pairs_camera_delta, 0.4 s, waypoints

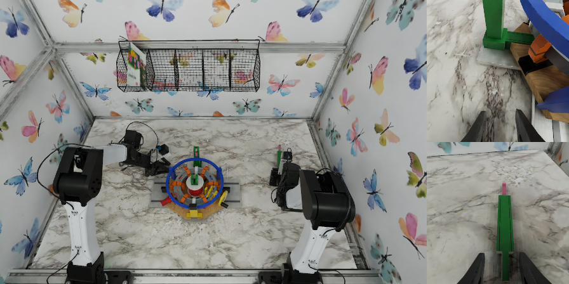R 283 119 1000, 12 -33 94, 99 11 -9, 42. L -196 108 1008, 77 29 57, 17 76 -62, 35. Camera 883, 0 -63 -78

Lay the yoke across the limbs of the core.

R: position x=+12 y=-22 z=+43 rotation rx=+1.1 ry=+1.2 rz=+0.7 grip=+1 | L: position x=+0 y=+0 z=+0 grip=+1
